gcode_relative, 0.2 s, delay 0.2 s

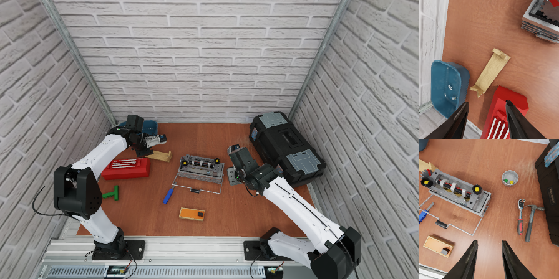R 259 -170 200, 55 14 -82, 23 -97 -1, 37. L 422 237 154, 44 -10 -89, -87 -29 -39, 49. Camera -123 -59 886, 64 0 -77, 0 -100 1

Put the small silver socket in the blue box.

T1 G91 G1 X2.5 Y-6.8 Z-1.5 A-0.1 B0.1 C-2.1 S36.9
T2 G91 G1 X0.7 Y-25.9 Z3.9 A-2.9 B-3.5 C3.4 S43.9
